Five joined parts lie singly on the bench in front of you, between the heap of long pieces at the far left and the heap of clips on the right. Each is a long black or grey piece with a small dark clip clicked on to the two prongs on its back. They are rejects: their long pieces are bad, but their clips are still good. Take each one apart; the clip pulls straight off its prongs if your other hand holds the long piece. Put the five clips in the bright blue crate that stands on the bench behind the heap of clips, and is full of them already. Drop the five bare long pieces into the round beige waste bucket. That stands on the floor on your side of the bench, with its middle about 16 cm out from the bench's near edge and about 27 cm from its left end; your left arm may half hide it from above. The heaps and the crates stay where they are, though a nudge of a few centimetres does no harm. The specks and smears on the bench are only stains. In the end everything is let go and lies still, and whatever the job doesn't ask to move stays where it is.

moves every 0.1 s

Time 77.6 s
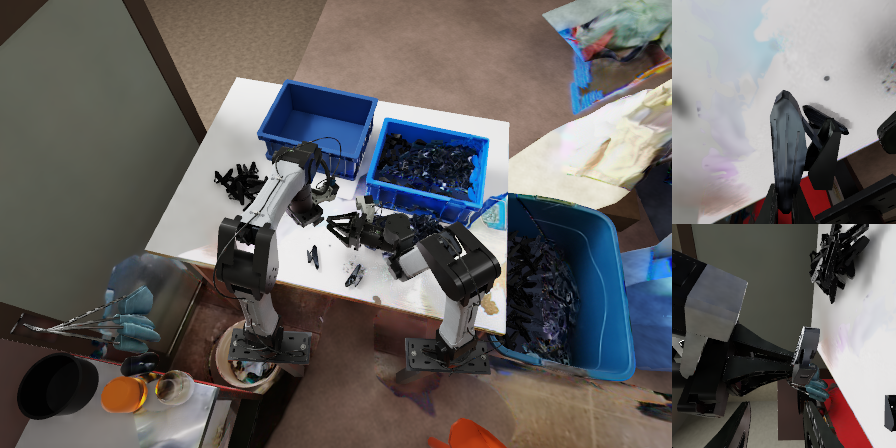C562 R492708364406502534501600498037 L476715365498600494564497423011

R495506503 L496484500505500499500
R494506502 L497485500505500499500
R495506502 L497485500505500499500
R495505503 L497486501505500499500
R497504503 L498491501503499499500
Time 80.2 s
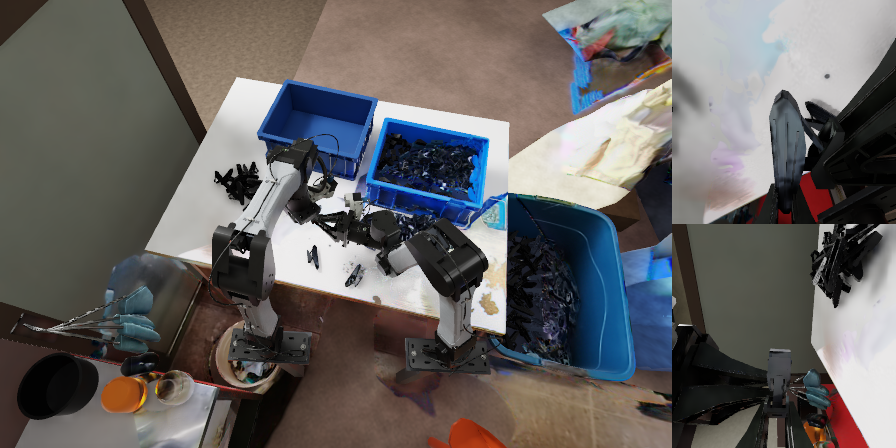C562 R485709366406501535501600499013 L475710366500600499563500423010

R518502477 L489501514
R522503473 L487502518
R527493485499500493490 L477506507499499501491
R532478500502500488490 L469511492497498502491
R529467505507499491490 L471512486497498502491
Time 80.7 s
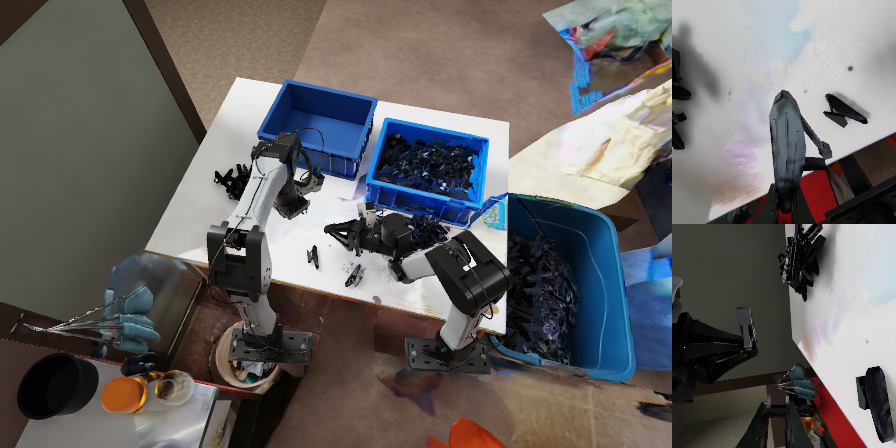C562 R495712362409517537513598488013 L466710368500600499567499426010

R525464512512497492490 L472510477498498501491
R522470519511495491490 L473507473500498501491
R525471526511496489490 L469507467499498501491
R517469518513495494490 L478507477
R516467518513494494490 L479509477499500501491
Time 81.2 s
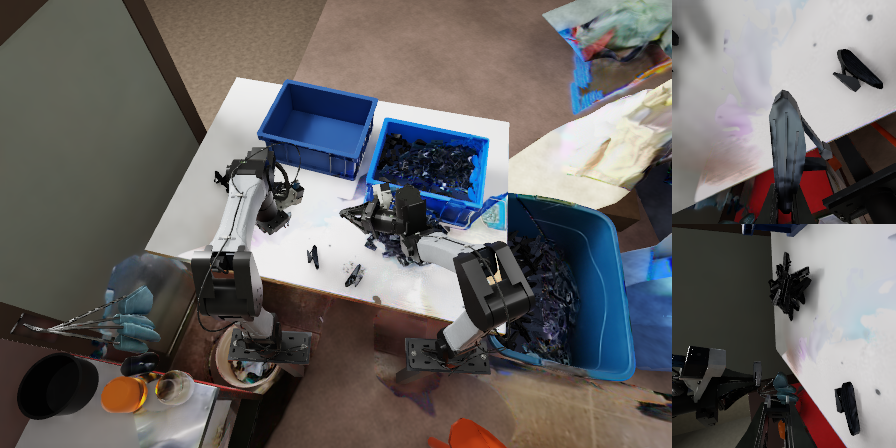C562 R504708371413531537529595489013 L455710358500600500571500429010

R519471519510495491490 L476511473498499500491
R525469527511496490490 L471512466498498500491
R517468521513496494490 L480509475
R517472522512495493490 L481509476498500500491
R520481522507495490490 L478511473498499500491
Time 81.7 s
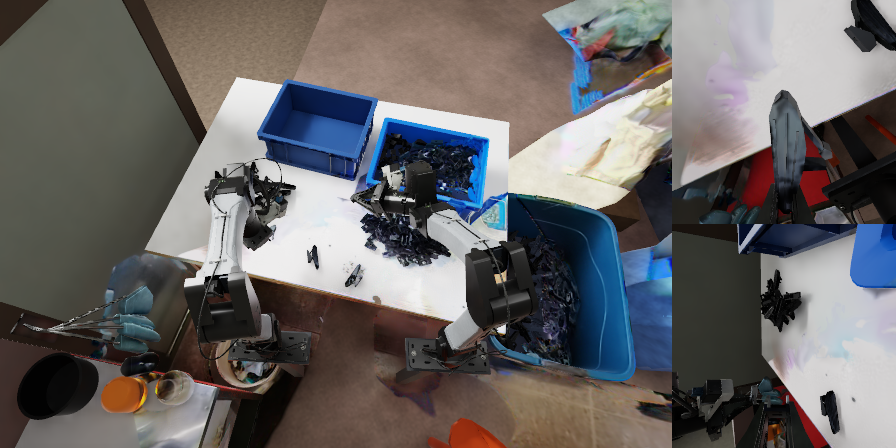C562 R511703380417541537541591491013 L446711349500600501574501433010

R525481530508496488490 L472512467497498500491
R518483524510496492490 L481510475
R519485525510497491490 L481510475498501500491
R523489527506498489490 L479512471497501499491
R529488535506499487490 L474512466497499499491
